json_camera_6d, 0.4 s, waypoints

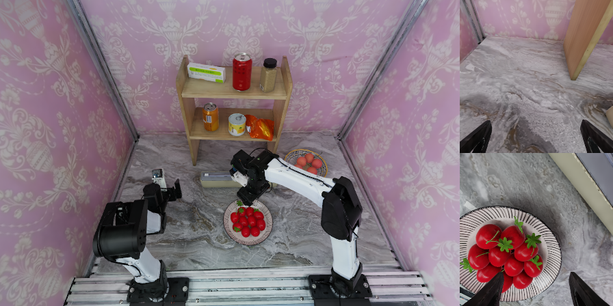R 85 174 863, -4 58 82, 71 -56 43, 70. L -272 128 945, -4 -48 88, 100 -8 1, 94. Camera 885, 0 -65 -76
{"right": {"position": [0.085, 0.174, 0.863], "rotation": [-0.702, -0.598, 0.386, 0.711, -0.558, 0.429], "gripper": 0.070}, "left": {"position": [-0.272, 0.128, 0.945], "rotation": [-0.065, -0.876, -0.477, 0.997, -0.078, 0.007], "gripper": 0.094}}

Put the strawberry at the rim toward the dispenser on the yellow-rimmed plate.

{"right": {"position": [0.089, 0.201, 0.868], "rotation": [-0.739, -0.511, 0.439, 0.674, -0.567, 0.474], "gripper": 0.070}, "left": {"position": [-0.272, 0.128, 0.945], "rotation": [-0.065, -0.876, -0.477, 0.997, -0.077, 0.007], "gripper": 0.094}}
